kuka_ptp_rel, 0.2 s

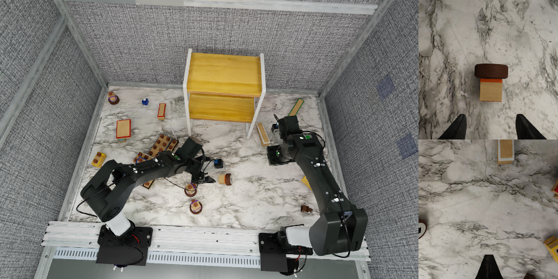R joints 10 81 70 -64 0 -1, 289 -253 159, 24 4 -97, 18 -98 0, 0. L joints -40 99 54 -12 32 39, 241 -19 70, 0 -70 -71, -100 -2 1, 52. Camera -91 0 981, 48 0 -88, 4 -100 2

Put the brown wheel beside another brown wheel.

L: PTP_REL {A1 0.10, A2 -0.03, A3 -0.36, A4 0.71, A5 0.20, A6 0.01}
L: GRIP(52.8)
